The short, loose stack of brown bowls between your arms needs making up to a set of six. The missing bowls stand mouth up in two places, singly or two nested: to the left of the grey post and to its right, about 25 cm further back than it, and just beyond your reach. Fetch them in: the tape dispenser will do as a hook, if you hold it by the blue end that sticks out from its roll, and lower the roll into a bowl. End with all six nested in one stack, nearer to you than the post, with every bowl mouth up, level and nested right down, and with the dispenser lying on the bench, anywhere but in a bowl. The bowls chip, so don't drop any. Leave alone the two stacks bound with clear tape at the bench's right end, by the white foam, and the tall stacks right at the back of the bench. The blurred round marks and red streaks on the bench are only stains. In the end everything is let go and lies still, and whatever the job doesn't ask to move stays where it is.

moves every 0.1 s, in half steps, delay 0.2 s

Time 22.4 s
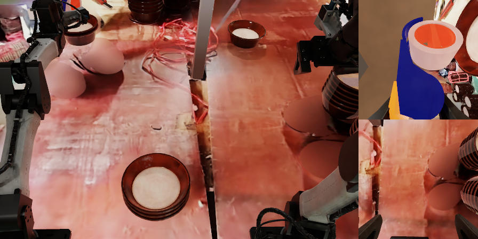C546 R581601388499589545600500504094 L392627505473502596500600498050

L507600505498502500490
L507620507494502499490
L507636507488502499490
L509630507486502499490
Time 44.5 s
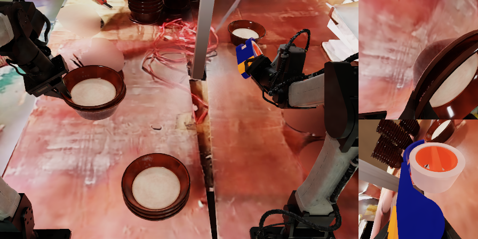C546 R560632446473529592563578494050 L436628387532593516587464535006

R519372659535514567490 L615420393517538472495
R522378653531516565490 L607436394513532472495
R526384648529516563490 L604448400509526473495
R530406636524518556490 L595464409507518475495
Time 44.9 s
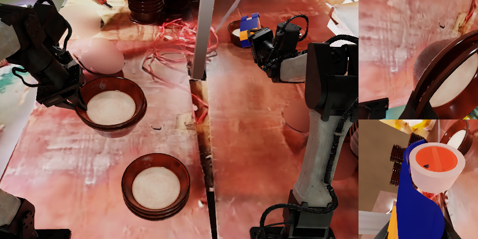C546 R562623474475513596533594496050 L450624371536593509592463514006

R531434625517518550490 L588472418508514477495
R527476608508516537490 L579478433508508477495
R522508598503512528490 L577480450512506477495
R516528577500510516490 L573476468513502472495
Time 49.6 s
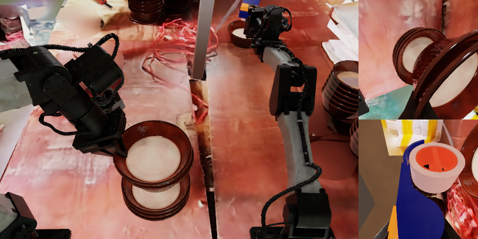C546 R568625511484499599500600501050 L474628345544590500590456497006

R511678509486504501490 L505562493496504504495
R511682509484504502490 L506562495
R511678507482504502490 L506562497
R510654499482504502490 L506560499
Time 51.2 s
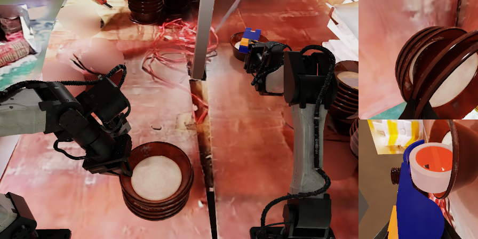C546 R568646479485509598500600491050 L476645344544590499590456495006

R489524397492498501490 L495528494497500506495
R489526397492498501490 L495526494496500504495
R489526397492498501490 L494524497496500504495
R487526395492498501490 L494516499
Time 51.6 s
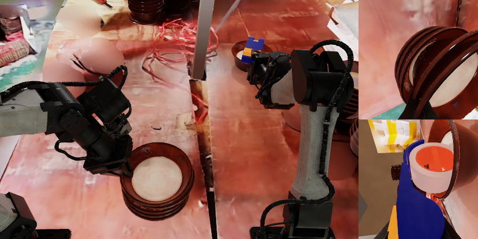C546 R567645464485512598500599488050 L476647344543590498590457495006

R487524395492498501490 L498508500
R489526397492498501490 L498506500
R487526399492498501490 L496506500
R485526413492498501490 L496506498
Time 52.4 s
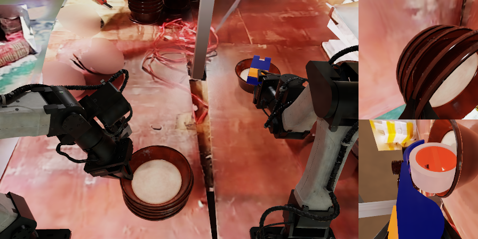C546 R567643435485515598500599485050 L476648344543590498590457495006

R489524487492498501490 L496504496
R489510495492498501490 L496504496
R490500499490498501490 L496504496
R490484503486498501490 L496504498
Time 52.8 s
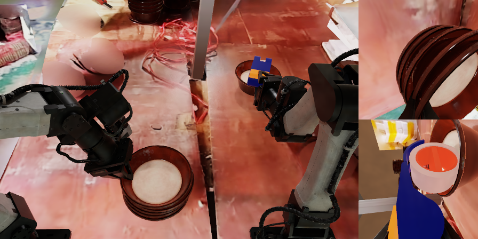C546 R567641434485513598500599486050 L476648344543590498590457495006

R489474509484498502490 L496504498
R489466513482498502490 L496504498
R489468513482498500490 L496504496
R491484509478498500490 L496504496
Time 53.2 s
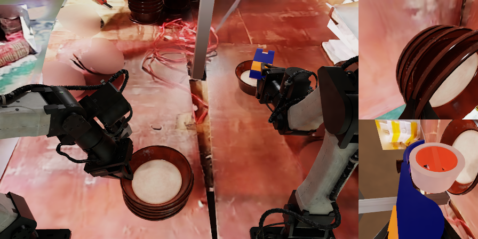C546 R567631434485512598500599488050 L476648344543590498590457495006

R491498507476498501490 L496504496
R490512505474498501490 L496504498
R490516505476498501490 L496504498
R491522507480498500490 L496504496
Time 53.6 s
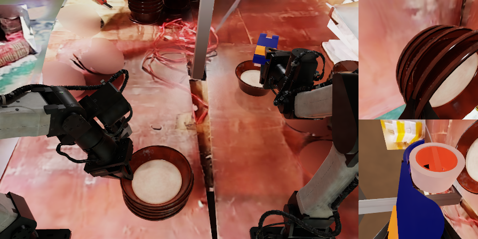C546 R567621435485514598500599486050 L476648344543590498590457495006

R491522507482498502490 L498504496
R491526507486498501490 L498504496
R491526507488498501490 L496504498
R489522507490498501490 L496504498
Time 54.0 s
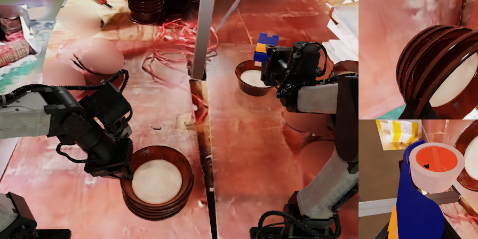C546 R567620435485519597500598481050 L476648344543590498590457495006

R489520509492498501490 L496504498
R489518509492498501490 L498504496
R489516509494498501490 L496504498
R491516509494498501490 L496504498
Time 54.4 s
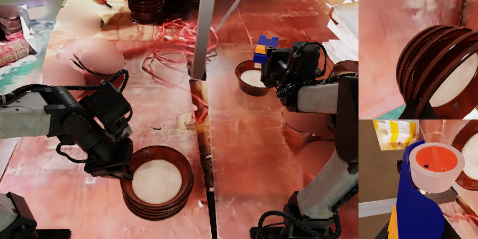C546 R566621434485520597500598480050 L476648344543590498590457495006

R495520507494500501490 L496504498
R499522506494500501490 L498504496
R501524506492500501490 L498502496
R502522504494502501490 L496502498
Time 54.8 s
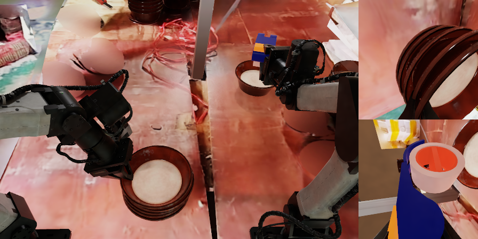C546 R565620435484520597500598480050 L476648344543590498590457495006

R502514502 L496502498
R502506500 L496502498
L498502498
L496502498
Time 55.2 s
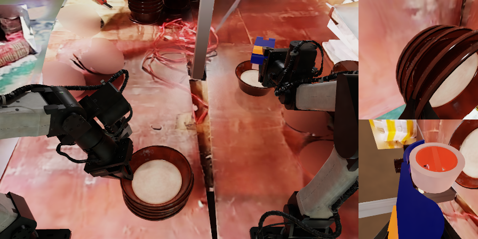C546 R565622435484522596500597477050 L476648344543590498590457495006

L496502498
L498502498
L498502498
L498502498
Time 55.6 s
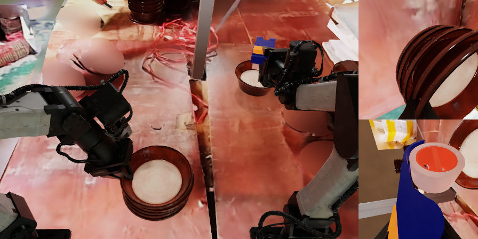C546 R565622436484522596499597477050 L476648344543590498590457495006

R495502494500498496490 L496502498498500502514
R491500487499496490490 L496502498498500502511
R481498468499492476490 L496498498498500502509
R471494451498488464490 L494492501
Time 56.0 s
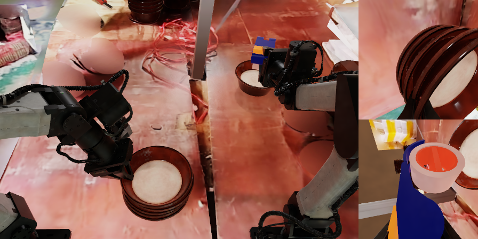C546 R565622435484522596500597477050 L476649344543590497590457494017

R460486424500484448490 L490482501
R456476406501482436490 L488472501
R453476398502480427490 L482458502500496502505
R457488398498482422490 L476442503500496502505
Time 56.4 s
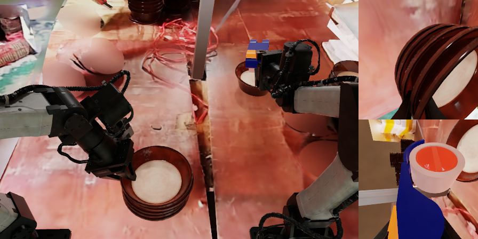C546 R558621428481526595519596478050 L476649344543590496590457493017

R462510405496484420490 L466422506502494502512
R465532413491484416490 L460408506502494500509
R469560435489486415490 L454400521506490497513
R471578451491486414490 L447400532506486495509
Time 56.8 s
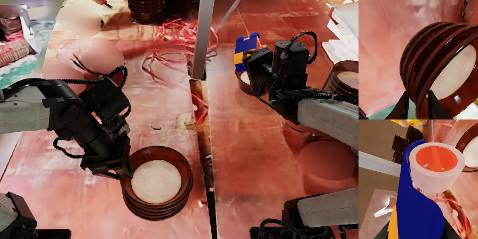C546 R547615415478528593552585486050 L472644343539592494592460495029

R471602477493488414490 L438418545506480495506
R474620497495488416490 L437432547504478496500
R472630517497486416490 L437444553503476494500
R469622525502484419490 L442448558505474493500
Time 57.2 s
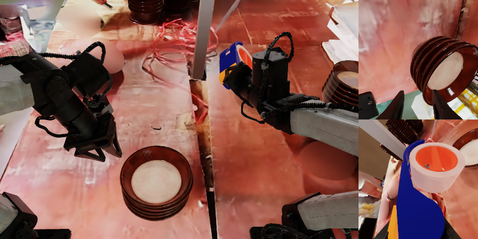C546 R537627409481540590581559491050 L463635352539592500592461505039

R467600530510484425490 L442452564505474493500
R465584532515482430490 L445456568506474495500
R475572529516486442490 L445456568506474495500
R483562528517490452490 L449456568508474495500
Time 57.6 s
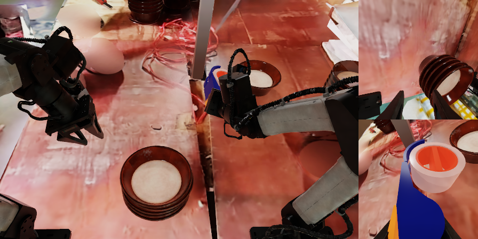C546 R530650412488551585597523500050 L452632362539592506590461520039

R495542525517496468490 L454456561507476493500
R498530520516498478490 L458458557507478493500
R504514516515500488490 L467460548508482495500
R507512511511502493490 L474462541508484495500
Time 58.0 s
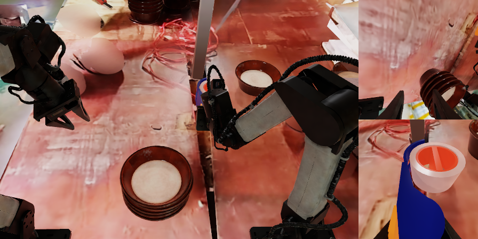C546 R526663415492551586600504507050 L443631372537592512586461533039

R509510505508502495490 L483462530508488495500
R512510501506504495490 L488464523508490495500
R512508497503502494490 L494466517508494495500
R514506495503502494490 L499466512508496495500
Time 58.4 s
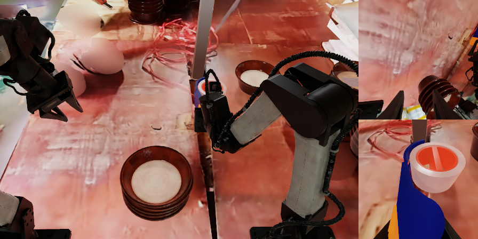C546 R525664416492548587600503508050 L439630376537592514584461538039

R514506495501502494490 L501466510506496495500
R514508495501504494490 L501466510508496495500
R515510492499504492490 L501466510508496495500
R515510492499502494490 L501468510508496495500
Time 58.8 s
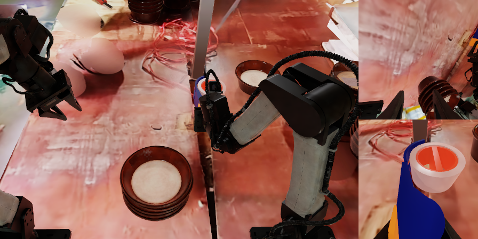C546 R525663417492547588600503508050 L438630377537592514584461538039

R511510493 L501472508506496497500
R506506495 L500482502
L500490498
L500496498
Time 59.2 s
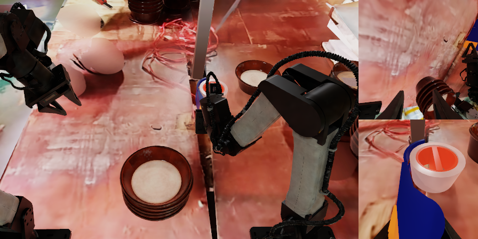C546 R527665416494547588600501507050 L439626378538591517583458537039

hold
hold
hold
hold
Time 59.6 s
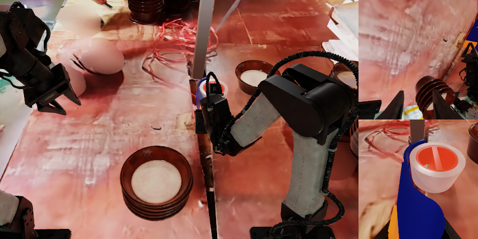C546 R527665416494547588600500507050 L439626378538591517583459538039

hold
hold
R502500500500500500525
R502500502500500500525
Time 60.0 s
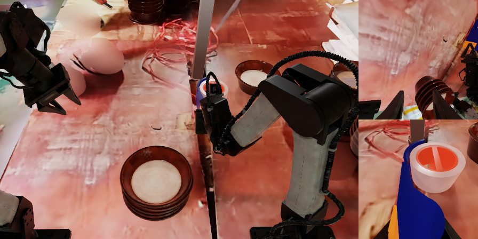C546 R527665416494547588600500507050 L439626378538591517582459539039

R500500500500500500522
R502510496
R501514494494500497500
R503514494494500497500
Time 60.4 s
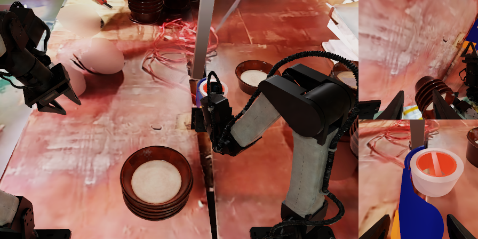C546 R527663417493544590600502506073 L439626378538591517582458539039

R503506492494500497500
R503500492494500497500
R504478485494500497500
R502454482
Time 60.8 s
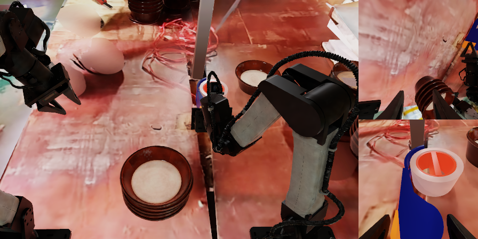C546 R527664416494545589600501506073 L439626378538591517582458539039

R504422479498502502505
R504408479498502504505
R519424488489510511500
R530442499482518520500
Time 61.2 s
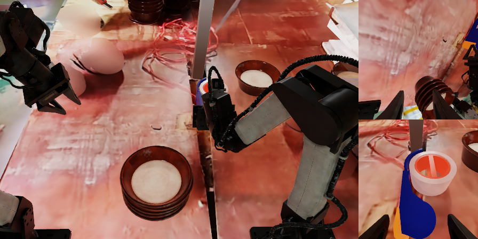C546 R528655414494546589600500506078 L439626378538591517582458539039

R550466513473528531493
R567484523466536540493
R573494526463538548490
R567494525462538554494
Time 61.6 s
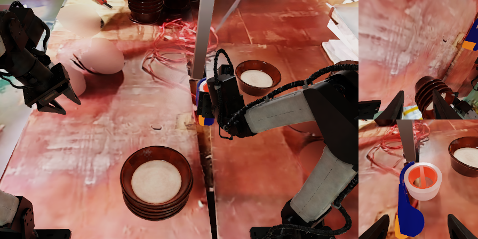C546 R535648417501552586599510493071 L439626378538591517582458539039

R561496522462538556491
R558498520460538559494
R556508518458538559492
R556520516454536559494
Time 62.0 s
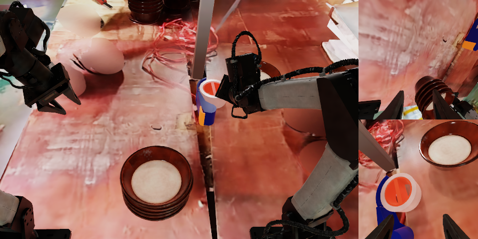C546 R549645424506563577590530468060 L439626378538591517582458539039

R556526512452536559492
R556522512452536559494
R560520516454536559493
R564522517454538559500
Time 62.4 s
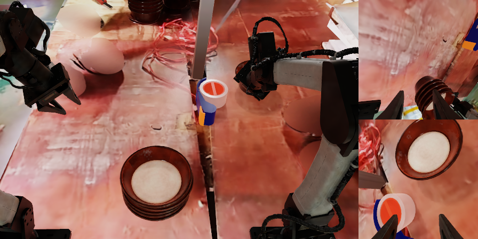C546 R563645432504577563568545441049 L439626378538591517582458539039

R562526514458534557500
R557530510459530553500
R540528502465524548500
R530524501468518542500
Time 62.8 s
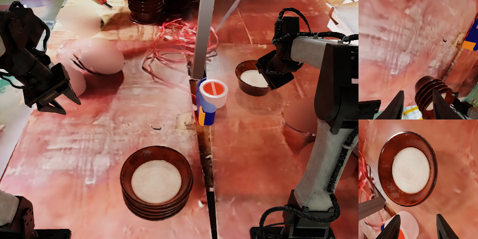C546 R577647438499585553546547425046 L439626378538591517582458539039

R511518493476512535500
R501512490479508528500
R490508483484504522500
R486504483488502517500
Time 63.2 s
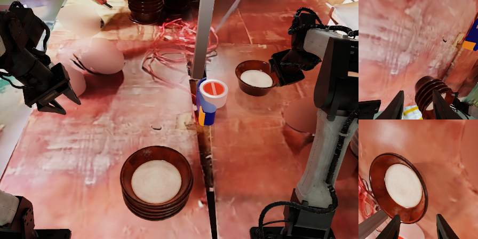C546 R584649441493589546534545417046 L439626378538591517582458539039

R486504483490502515500
R486504485489502513500
R489504487491502513500
R489502487491502513500
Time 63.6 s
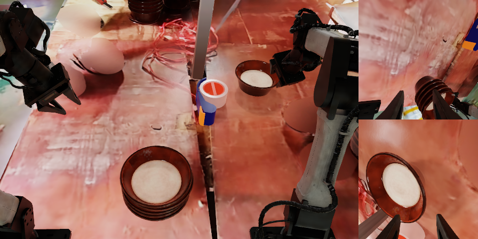C546 R583650441491589544532544416046 L439626378538591517582458539039

R491502491493500511500
R493502493495500509500
R496504496496500504500
R498504496
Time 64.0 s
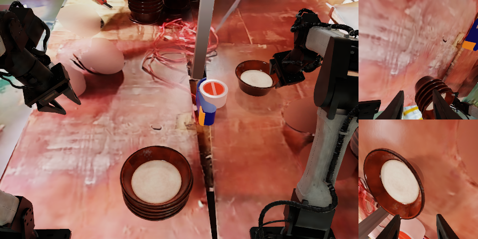C546 R582649440487590542530544415046 L439626378538591517582458539039

hold
hold
hold
hold
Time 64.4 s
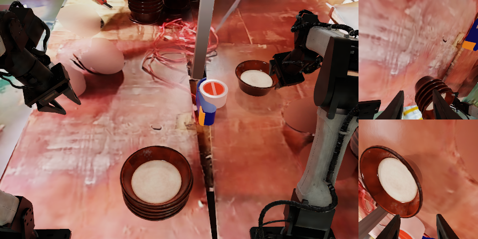C546 R582650439486591540529543414046 L439626378538591517582458539039

R500504504
R499510506
R497524512500500500495
R494536519502500500495
R493544525502500498492
R489542531506500497495
R491538529506500497494
R491532527508498497500
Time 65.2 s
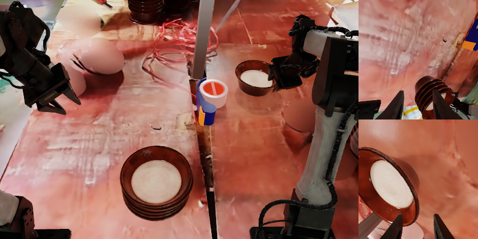C546 R582656440486591538528540413037 L439626378538591517582458539039

R490522521508498497500
R488516517506498497500
R489514511
R489514509
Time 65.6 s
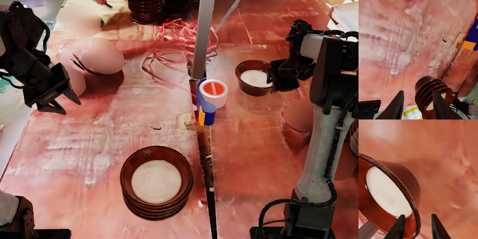C546 R582659443486591540528542414034 L439626378538591517582458539039

R489512507
R489508507
R489506507504498498500
R489506507
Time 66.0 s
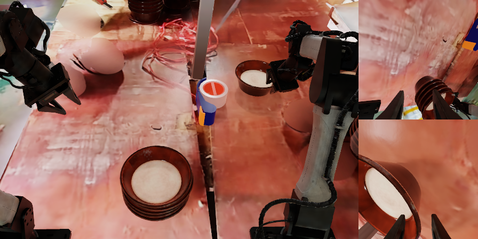C546 R582660443486591539527541413034 L439626378538591517582458539039

R490508505
R494510501
R500510498
R502506498
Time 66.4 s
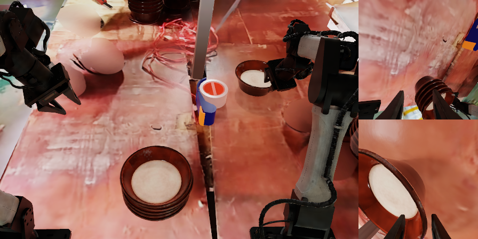C546 R580660444485590541529543415034 L439626378538591517582458539039

R502504498
R502502498
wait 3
R502500498500500498466
R502500498500500498466
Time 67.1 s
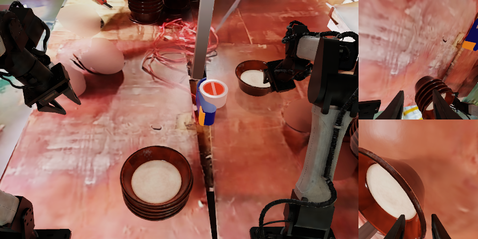C546 R580661444485590541529543415034 L439626378538591517582458539039

R502500498500500498486
R504500496
hold
hold
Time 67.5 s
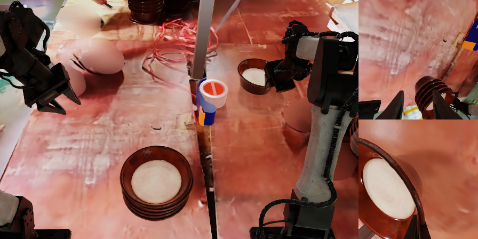C546 R580661444486590541529543415003 L439626378538591517582458539039

R501492494
R501482490500498500498
R500458482502494500498
R499432474504488500498
R494396458508482499498
R490360447512478499498
R477338436518470500498
R465322437526464501498
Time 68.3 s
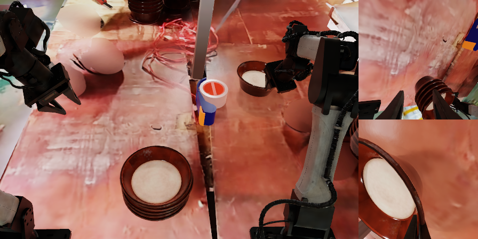C546 R579659438485592535534538414003 L439626378538591517582458539039

R440332424529454505498
R418352408525448505498
R396378392521442508498
R377392382519436508498
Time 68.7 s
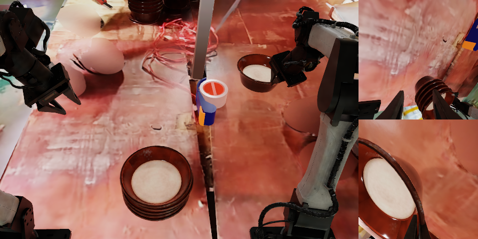C546 R574640424481591536549541423003 L439626378538591517582458539039

R370396377519432510498
R372394375519432512498
R376394376519434512498
R378400372518436514498
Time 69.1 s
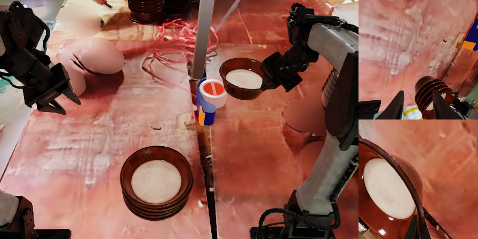C546 R559633407472591529567541438003 L439626378538591517582458539039

R379406368516436514498
R381410362514436515498
R383414362512438515498
R385420361510440517498
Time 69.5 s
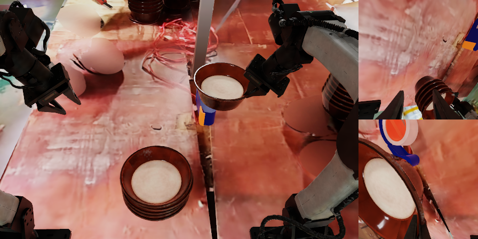C546 R542623389464591521583542462003 L439626378538591517582458539039

R393434366508446515498
R400446374506452515498
R409462383503460514498
R418478392501466510498
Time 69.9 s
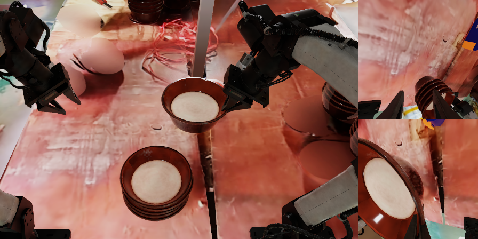C546 R524619368459591508590542490003 L439626378538591517582458539039

R432492407499474508498
R439496422499480508498
R448492443501486510498
R447486457503488514498
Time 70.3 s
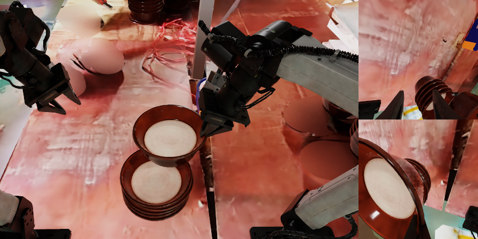C546 R513622350462593495592538507003 L439626378538591517582458539039

R451482477506494515498
R457480489506496517498
R466478500506500517498
R472476503506500517498
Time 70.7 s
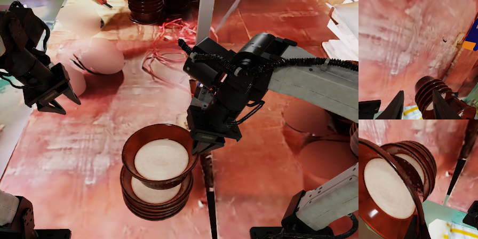C546 R509624343465593492593536512003 L439626378538591517582458539039

R474472505506500517498
R474472505506498517498
R474472503506498517498
R474472503506498517498
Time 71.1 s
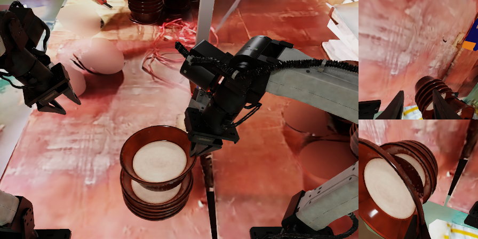C546 R509625344465593492593536511003 L439626378538591517582458539039

R476472503504498518498
R482474502503498514498
R488476499501500512498
R492478497501500510498
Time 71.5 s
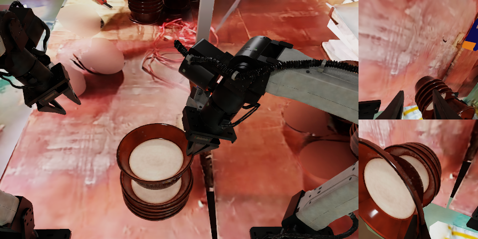C546 R507624344462592494591539512003 L439626378538591517582458539039

R494480497501498508498
R496480496501498508498
R498484496501498506498
R500490498
